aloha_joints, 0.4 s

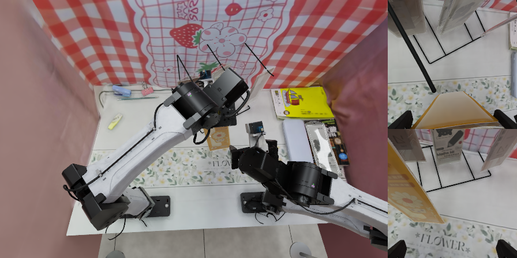R joints 64 38 43 -62 37 42, 163 -125 200, 73 14 -67, 19 -98 0, 94. L joints -52 87 94 -72 -10 -51, 236 -20 268, 40 -22 -89, -2 -97 23, 84. Camera -30 55 799, 39 -3 -92, -4 -100 1
[-0.900, 1.510, 1.637, -1.257, -0.172, -0.887, 0.89, 1.123, 0.655, 0.748, -1.080, 0.647, 0.729, 0.99]

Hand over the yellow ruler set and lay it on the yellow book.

[-0.903, 1.483, 1.628, -1.229, -0.159, -0.876, 0.83, 1.555, 0.970, 0.633, -1.044, 1.153, 1.213, 1.00]
